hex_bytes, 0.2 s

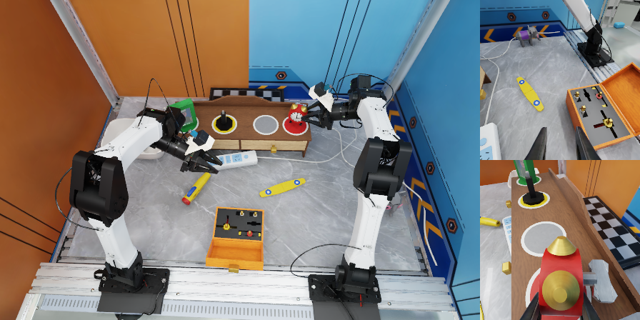R 212 730 646, -85 44 29, 33 2 94, 34. L -81 699 423, 88 37 -31, -32 -3 -95, 28. Camera 905, -1 84 54, 100 2 0

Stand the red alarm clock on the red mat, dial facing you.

7D080A812800800800FFF800800800800800800B3A
